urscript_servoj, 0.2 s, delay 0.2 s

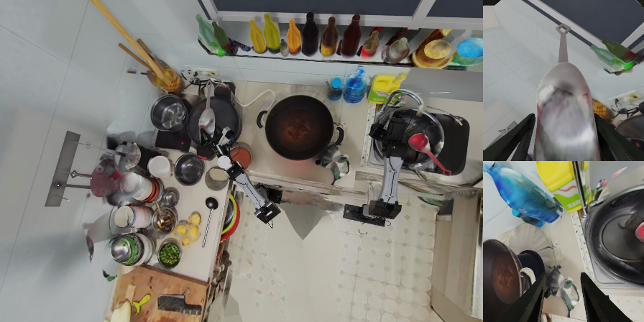R joints 1 93 95 -58 -13 23, 409 -235 253, 55 23 -80, -19 -90 -39, 50. L joints 50 55 53 24 12 52, 243 517 469, 74 57 36, 57 -25 -78, 81. Camera -16 -7 1622, 11 28 -95, 21 -95 -25
servoj([0.0180, 1.6171, 1.6663, -1.0164, -0.2219, 0.4048]) # right
rq_move(115) # right
servoj([0.8784, 0.9644, 0.9230, 0.4143, 0.2074, 0.9111]) # left
rq_move(32) # left

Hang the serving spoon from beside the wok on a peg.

servoj([-0.3411, 1.7082, 1.6623, -1.1675, -0.2749, -0.4492]) # right
rq_move(118) # right
servoj([1.2728, 1.2122, 0.9738, 0.7232, 0.1970, 0.4892]) # left
rq_move(116) # left
